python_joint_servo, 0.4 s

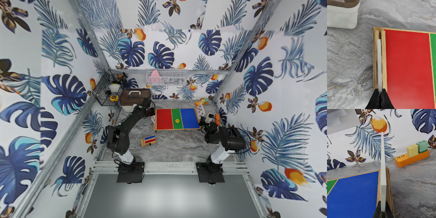R joints -6 99 20 73 -11 14, 404 -313 132, 99 9 -12, 5 -97 -26, 4. L joints -18 95 78 -39 3 -25, 410 165 177, 51 -21 -83, 5 -96 27, 4. Camera -122 62 899, 63 0 -78, 0 -100 1
right.servo_j([-0.102, 1.725, 0.342, 1.268, -0.187, 0.240])
right.gripper.move(0.004)
left.servo_j([-0.310, 1.666, 1.364, -0.678, 0.044, -0.443])
left.gripper.move(0.004)

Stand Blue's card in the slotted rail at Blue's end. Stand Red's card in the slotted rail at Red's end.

right.servo_j([-0.104, 1.743, 0.334, 1.269, -0.188, 0.245])
right.gripper.move(0.000)
left.servo_j([-0.310, 1.665, 1.363, -0.677, 0.044, -0.444])
left.gripper.move(0.000)
